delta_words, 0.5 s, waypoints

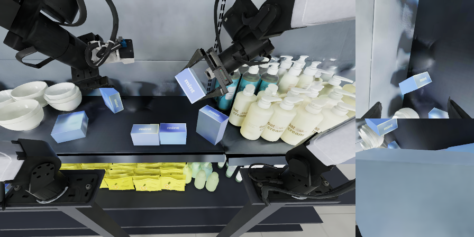R 46 196 365, -80 60 -7, 56 70 -44, 84. L -188 173 385, 20 69 69, 18 67 -72, 71. Camera 404, 1 66 75, 100 -1 0

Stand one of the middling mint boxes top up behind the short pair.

R right 0 tipaway 0 close 5 L right 100 up 13 near 22 tipaway 15 cw 24 tipleft 25 open 1
